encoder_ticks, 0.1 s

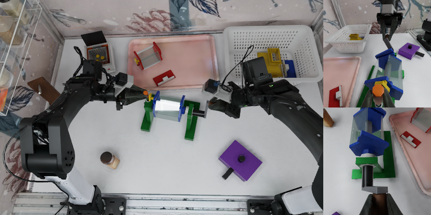R joints 18 92 66 -38 -37 -51, 322 -97 161, 16 68 -72, 98 -22 0, 19. L joints 0 106 70 -40 76 77, 353 135 183, 5 -97 -24, -100 -4 -3, 14. Camera -11 7 905, 40 8 -91, 2 -100 -8
2255,3091,2804,1616,1633,1466,19,2045,3252,2850,1593,2910,2922,14

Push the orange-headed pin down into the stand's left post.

2258,3092,2803,1623,1621,1470,9,2044,3278,2828,1630,2904,2916,0
